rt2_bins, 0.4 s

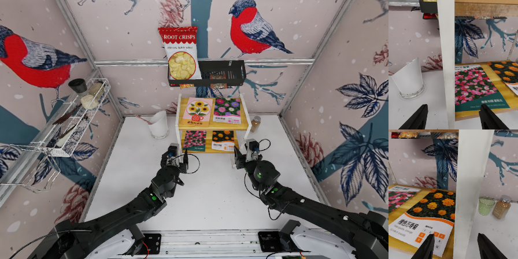R 335 -152 211, 98 19 -9, 19 -98 1, 50. L 312 127 228, 98 -19 -6, -19 -98 0, 60. Camera -52 63 796, 65 0 -76, -1 -100 0

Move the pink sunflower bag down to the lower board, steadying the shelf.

0 128 129 128 128 128 128 115 118 113 149 183 127 115 68
